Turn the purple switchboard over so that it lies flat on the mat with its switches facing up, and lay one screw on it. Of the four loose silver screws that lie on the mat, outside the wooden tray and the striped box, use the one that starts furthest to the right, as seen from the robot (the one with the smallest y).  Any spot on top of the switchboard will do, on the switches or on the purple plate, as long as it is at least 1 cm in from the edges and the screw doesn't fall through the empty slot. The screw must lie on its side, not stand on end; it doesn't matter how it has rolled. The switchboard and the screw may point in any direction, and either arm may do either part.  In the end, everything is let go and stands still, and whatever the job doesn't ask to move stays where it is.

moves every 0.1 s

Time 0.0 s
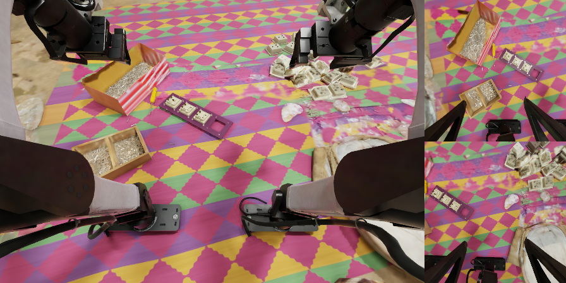C559 R557567339497589546600502503092 L441566340499588548600500500092

L503505504500497500500
L506510508500494500500
L511519516501488500500
L514524520501482500500
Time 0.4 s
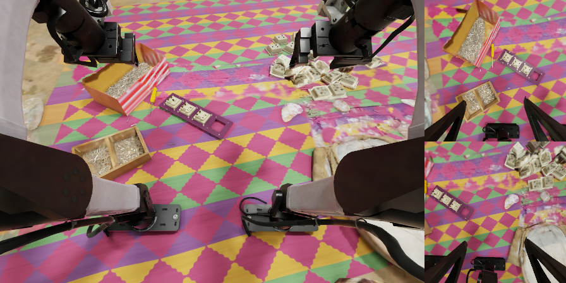C559 R557567339497589546600502503092 L445571344498588548600501503092

L510520515501482500500
L507521515501479500500
L508524519502477500500
L508524518501479500500
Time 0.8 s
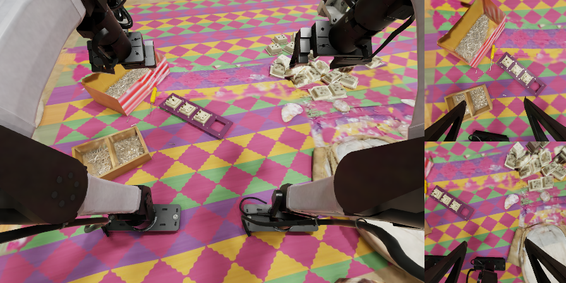C559 R557567339497589546600502503092 L450579350490588547598501519092

L508526518500477500500
L508526520502476500500
L508523518502478500500
L508525518502477501495
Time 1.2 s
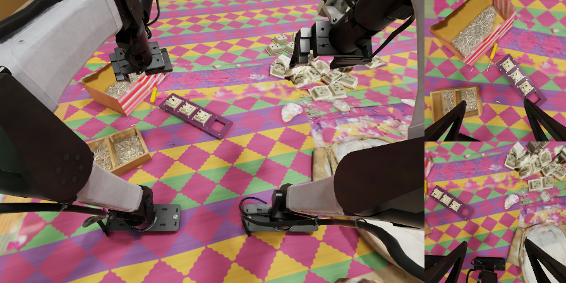C559 R557567339497589546600502503092 L454588356482588543593501536091

L509525521503477501495
L508523519503479501500
L507526518503478501500
L509526520504477501500
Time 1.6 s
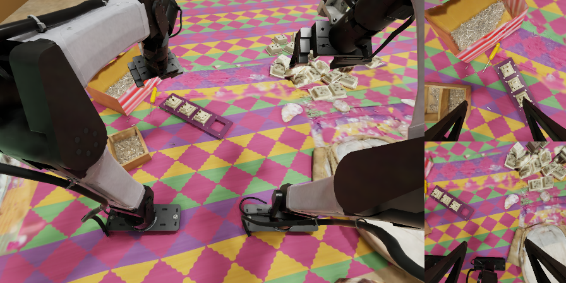C559 R557567339497589546600502503092 L458597362473588539585503553087

L509523519504479501500
L510523521504479501500
L511518525507478501500
L511513526508480501500
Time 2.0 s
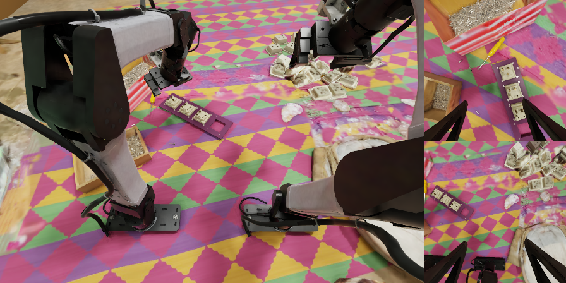C559 R557567339497589546600502503092 L462609366465589530574506567087

L510511524508481500500
L509507522508483500500
L508505520508485500500
L507505517507488501500
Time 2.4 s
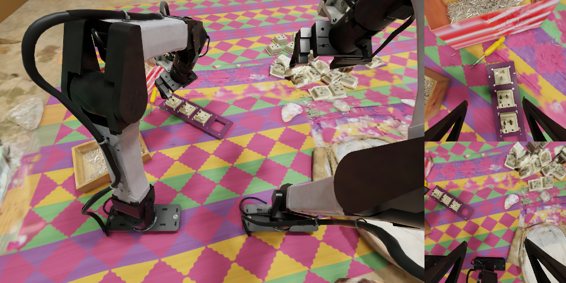C559 R557567339497589546600502503092 L465615371461588528563504577087

L506503515506490501500
L504499512505492501500
L504498511505493501500
L504497511504494501500
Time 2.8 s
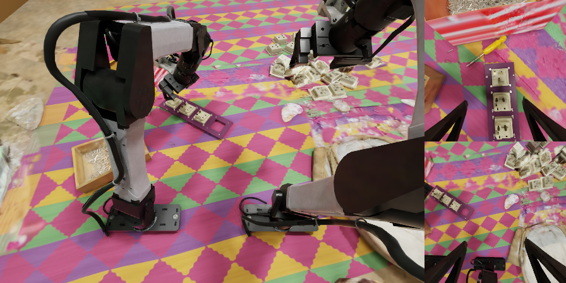C559 R557567339497589546600502503092 L466618373458587526558503582087

L505499512504495501500
L505500512504495501500
L504500511504495501500
L503497510504496501500
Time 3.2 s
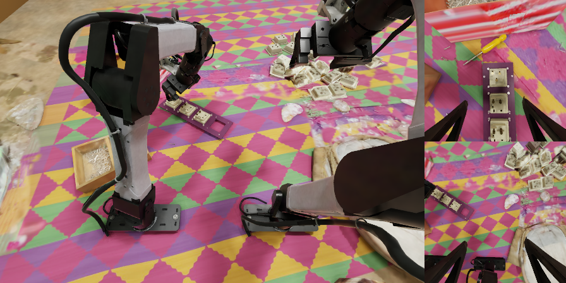C559 R557567339497589546600502503092 L467620374458587524554503584087

L502495508504497501500
L502493508504498501500
L502493508504498502500
L502493507503499502500
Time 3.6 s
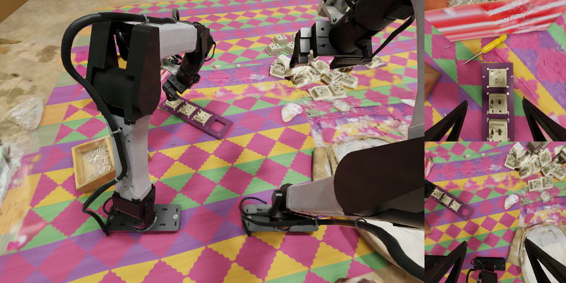C559 R557567339497589546600502503092 L467620375457587524553502585087

L502493507503499502500
L501495505
L500497503
hold
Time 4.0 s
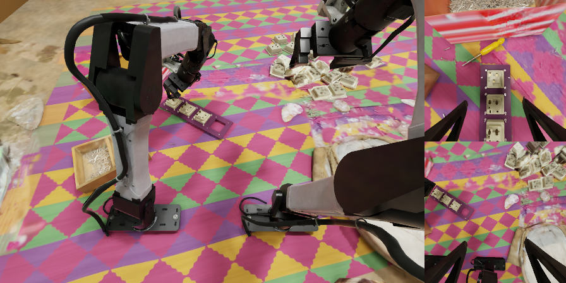C559 R557567339497589546600502503092 L468619376456586526552501585087

hold
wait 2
L498506501
L496512502
L491525502
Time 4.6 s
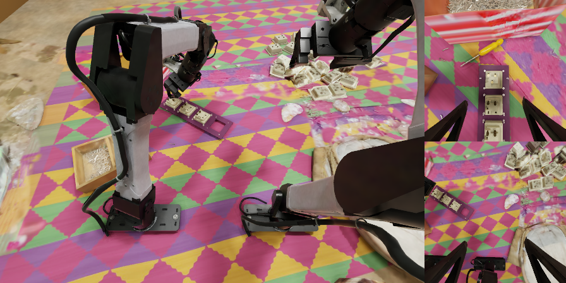C559 R557567339497589546600502503092 L468619378456585528552499585087

L486535502
L486534496495501501500
L482532495494501501500
L483527497496501501500
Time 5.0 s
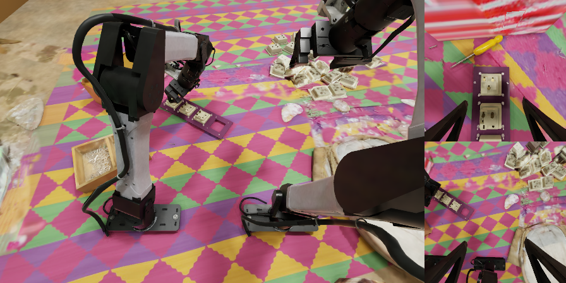C559 R557567339497589546600502503092 L466627380456585529552498586087

L484526498496502501500
L486523495495502501500
L487521495495502501500
L488518495495501500500
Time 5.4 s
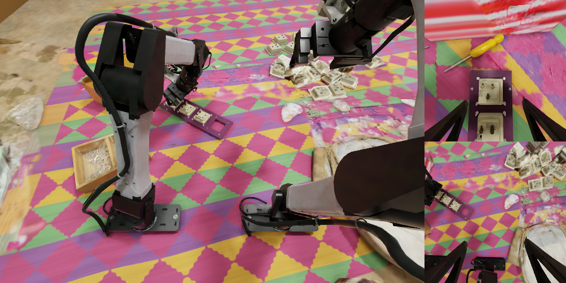C559 R557567339497589546600502503092 L464632381456585529552498585087

L488518495495501500500
L489518495496501500500
L490517495496501500500
L490517494496501500500
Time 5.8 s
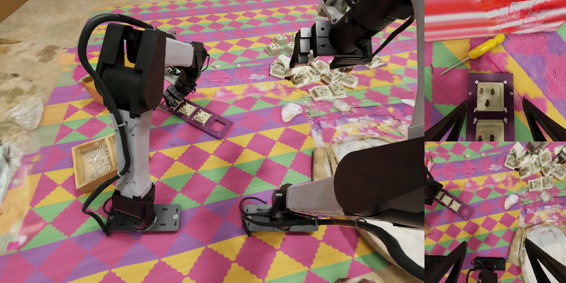C559 R557567339497589546600502503092 L463634382456585529552498585087

L490517495496501500500
L490515494496501500500
L492513493495502500500
L493511492495502500500
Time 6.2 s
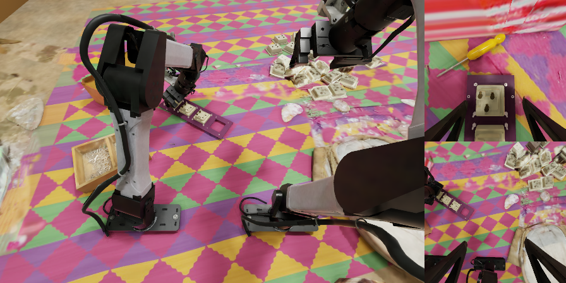C559 R557567339497589546600502503092 L462635382455585529552499585087

L493510492496501500500
L493511492496501499500
L493511492496501499500
L495507495497501499460
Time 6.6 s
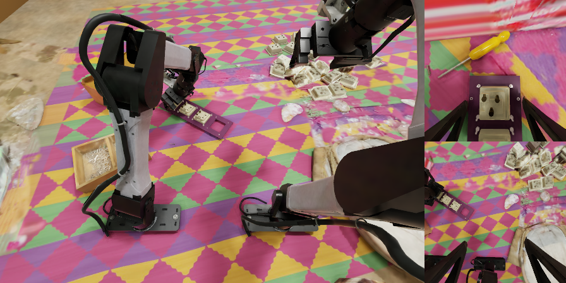C559 R557567339497589546600502503092 L460637380455585527552501585077

L498503498498501499460
L501502499499501499473
L500501499499500500484
L500501499499500500484
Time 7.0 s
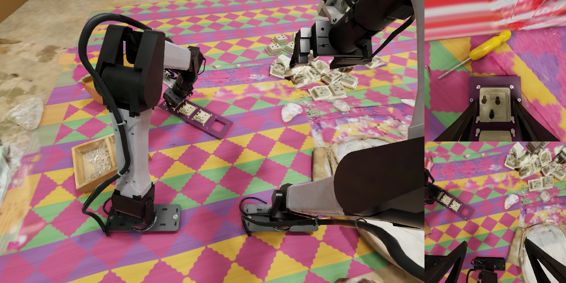C559 R557567339497589546600502503092 L460638380456586527553501585057

L501501499499500500484
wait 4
R494505505499498502500 L501499500503500498490
R487510509499495504500 L500496500506500496490
R479518516498492507492 L500494497510500493490
R470524521497489510492 L499492497513500491490
R467526521496488511500 L499490497513500490490
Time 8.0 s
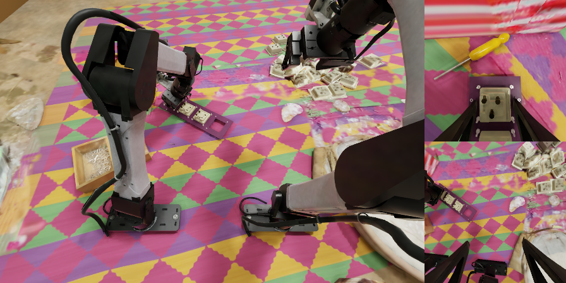C559 R553572345490589544599506510084 L460637380461585536553489584057

R464526521496488512493 L500490497513500490490
R463525520496487512493 L500490497514500489490
R462526520496487513500 L500489497515499489490
R472518513497490510500 L501491497510499492490
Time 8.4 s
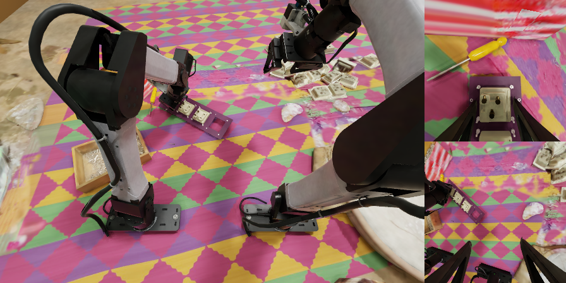C559 R543580352477590538597517520078 L459635380468582548552472581057

R471518512497490510494 L501491497510499492490
R468519515498489511494 L501490498512499490490
R463525519497486512500 L500489497515499489490
R461528518495485513493 L501489497515499488490
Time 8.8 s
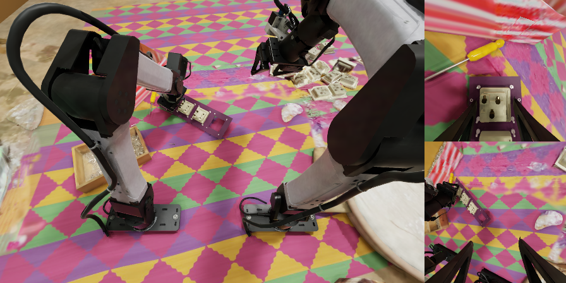C559 R535587358466588533593526528070 L459634380475577559550458576057

R460527517496485513493 L501490497515499488490
R460525517497485513500 L502490497515499488490
R459525516497485513494 L502490497515498488490
R459525515497485513494 L502490497514498488490
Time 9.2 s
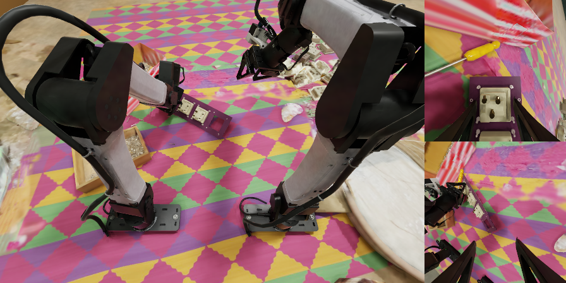C559 R525597364453585524585537538061 L459633380483569570545442568057

R459523516497485514500 L502490497514498488490
R459520516498485514494 L501491497512498489490
R459517518500485514494 L501491497510498490490
R458515518501484514500 L501492497508498491490
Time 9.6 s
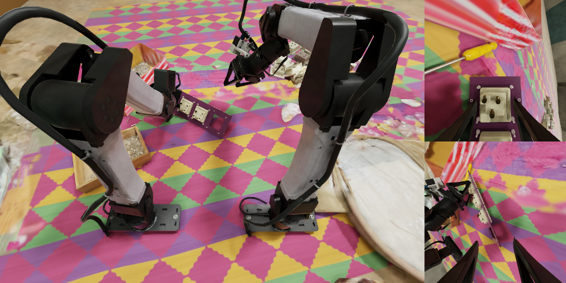C559 R514607369442581512576548545054 L459632379487561578540431561057

R458515517500484515493 L501492497506498493490
R457516516500485515493 L502493498504499495490
R457517515500485515500 L502493498503499496490
R457517512500485515494 L502493498503499496490
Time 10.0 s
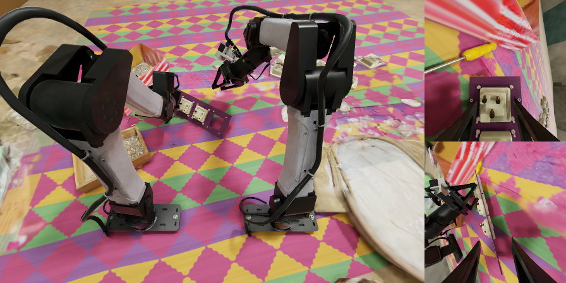C559 R503615374433574501563557552046 L458632379488560579539429559057

R456517510501485515494 L502493498502499496490
R458517507500486515500 L502494499502499496490
R460515504500488514500 L502494500502499496490
R465512502501490512500 L501494501502499497490
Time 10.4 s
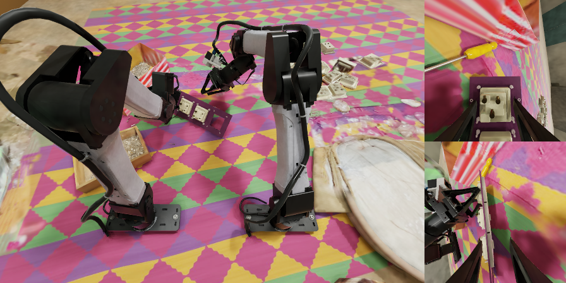C559 R492624377426567490551565557042 L459632378489560580537428559057

R469508501501492510500 L501495501
R476503501502493509500 L501495502
R479502500502495507500 L500495502
R482502500502497506500 L500496502
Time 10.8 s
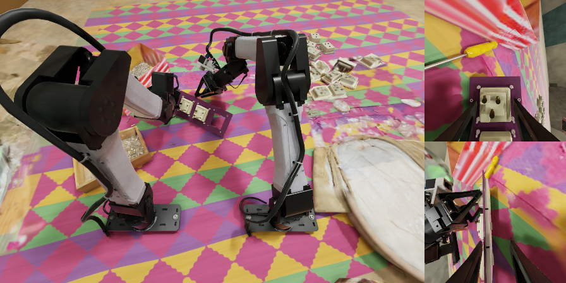C559 R486626377424563488545566560042 L459632378490559580535427559057

R482503499501497505500 L500496502
R484505496499498504500 L499496502
R486507496498498504500 L499496502
R487508495497499504500 L499496502
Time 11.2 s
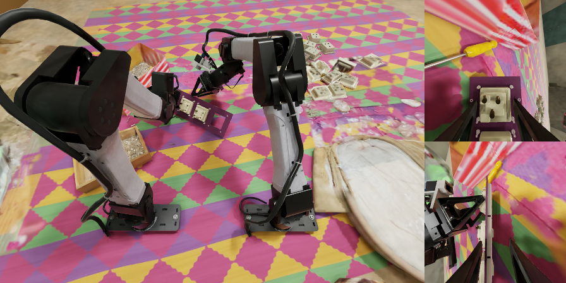C559 R483627378423562489543565563042 L459632378490559580535427559057

R487509494497499503500 L499496502
R488509493496499503500 L499497502
R490508492496499503500 L499498502
R493507493496499503500 L499498501
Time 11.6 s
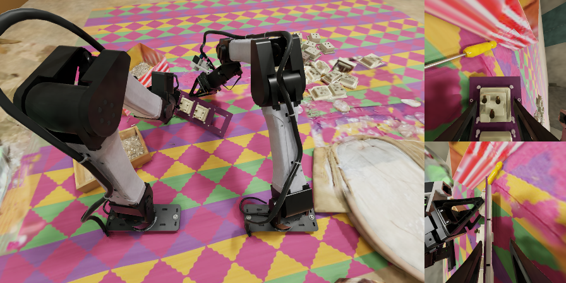C559 R481628378422562489543565562042 L459631378490559580535427558057

R494507493496499503500 L499498501
R494505494497499503500 L500498501
R494505494497498503500
R495504494497498502500
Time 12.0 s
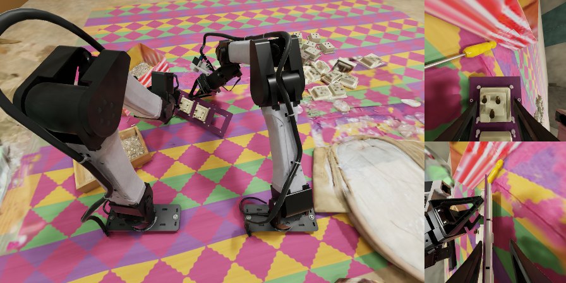C559 R481629377422561487542567561042 L459631378490559580535427558057

R497503496498499501460
R498500498500499501460 L500498502
R502504502502500498483 L501498502
R506506504502501496490 L504497503
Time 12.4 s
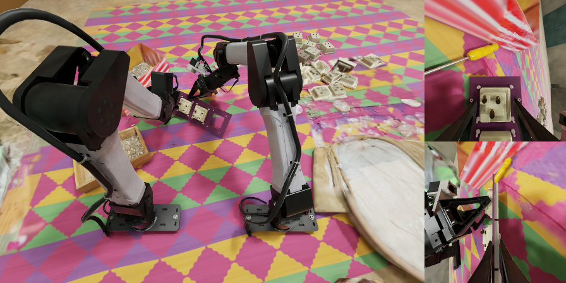C559 R478628375419557484538570560011 L458632378488560579536428560057

R506505504502501496490 L504497503
R505505503502501497490 L504498503
R504504503502500497490 L504497503
R504504502501500497490 L504498502
R504504503502501497490 L503498502
R504504503502501497490 L502498502
R504504502 L502498502
R504504502 L503498502
R504504501 L503499502
R504504501 L502499502
R504505501 L501499501
R504505501 L502499501
R504505501 L502499501
R504505501
R503505501
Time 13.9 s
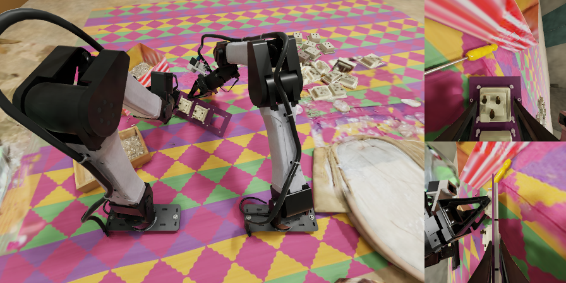C559 R478628375420557485538569561011 L458631378488559580536428559057

R503505501
R503505501 L501499501500500499520
R503505501 L500499501500500500520
R502503499 L499500500500499501514
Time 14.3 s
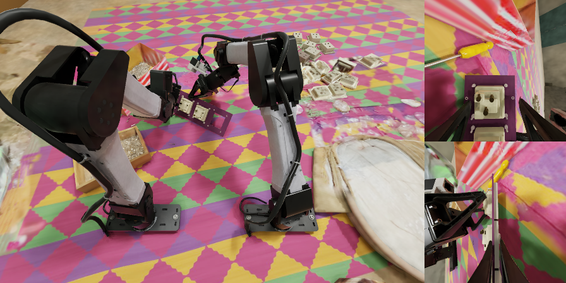C559 R478628376420559486539568562011 L459630380492558581533425557076

R501502498 L495505496498498504500
R501502498 L495505496497499505500
R501502498 L495505496497499505500
R501502498 L495498489498499504500
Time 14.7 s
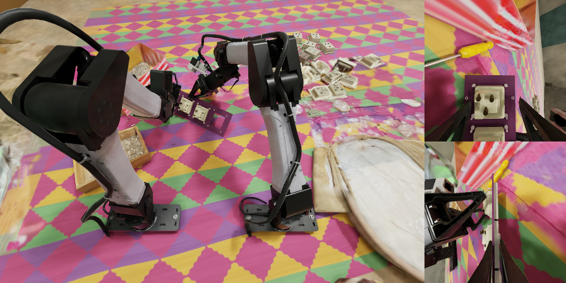C559 R479628376420559486539568562011 L459630380492558581533425557076

R501502498 L497492481498499504500
R501502498 L496483472497501505500
R501502498 L495478465496503507500
R501502498 L495478465496504508500
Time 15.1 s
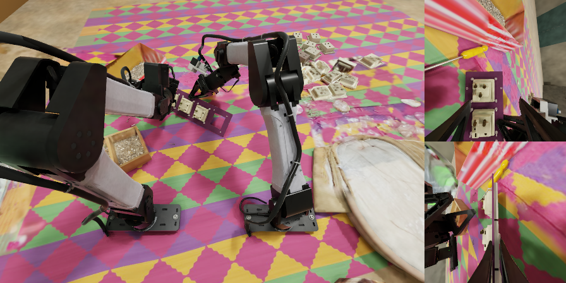C559 R479628376420558486539568562011 L459618374492556582535424555076

R501500498501500498490 L491489462491507511500
R500499499504500496490 L488496461487509513500
R500498499505500495490 L487495465487510514500
R501495500509500493490 L484488471489511514500
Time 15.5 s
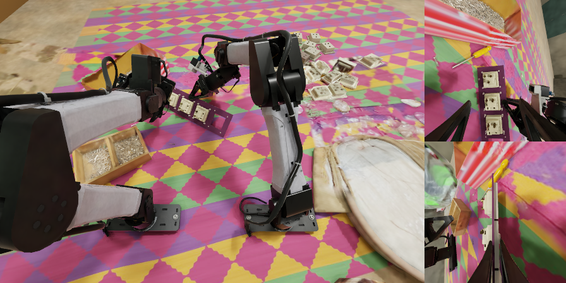C559 R479628375421560488540566563011 L458611362493564577546434559076

R501493501513500490490 L481481476489512514500
R501493501515500489490 L481477481491512514500
R501492502517500488490 L480476483492514514500
R502492503518501487490 L479478481490514514500
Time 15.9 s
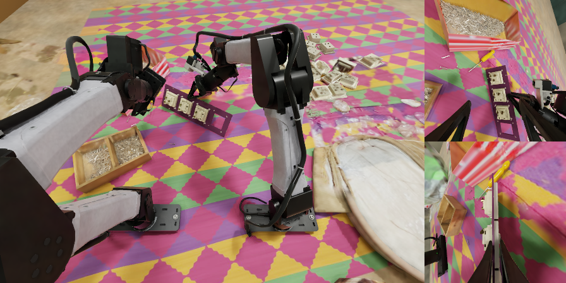C559 R478626374425566494544556570011 L452602356493569572557444559076

R503492504517501488490 L479480482490514514500
R503493505518501487490 L479478484491515514505
R503493505518502487490 L477478483490515514505
R504493506518502488490 L478481484490514514500
